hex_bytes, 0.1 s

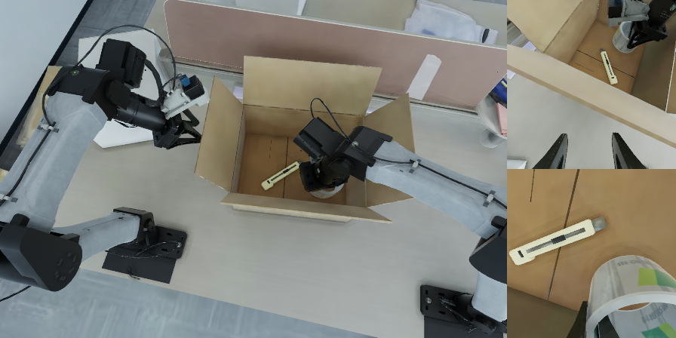R 148 681 230, -13 99 10, 97 11 22, 10. L -128 540 301, 67 74 8, 30 -16 -94, 45. Camera 749, 0 93 36, 100 0 0

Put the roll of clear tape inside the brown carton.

7FD7FE826800800800FFF8008008008008008007F6
